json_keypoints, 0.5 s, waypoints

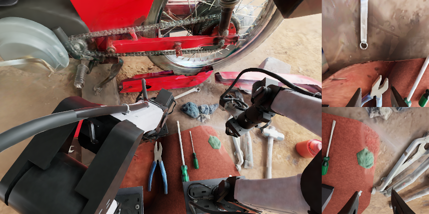R 221 -288 154, -1 0 -100, 42 -91 0, 44. L 240 28 110, 5 -2 -100, 17 -98 3, 38. Camera 72 43 703, 44 -9 -90, -9 -99 6
{"right": {"points": [221.8, -288.3, 273.9, 207.7, -259.2, 154.0, 234.6, -316.7, 153.7]}, "left": {"points": [233.9, 30.4, 229.5, 245.2, 0.0, 110.4, 235.3, 56.9, 108.9]}}

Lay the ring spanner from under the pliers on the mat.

{"right": {"points": [221.8, -288.3, 273.9, 207.7, -258.9, 154.0, 234.9, -316.9, 153.7]}, "left": {"points": [348.7, 69.0, 222.8, 362.8, 41.0, 103.3, 356.9, 99.7, 103.4]}}
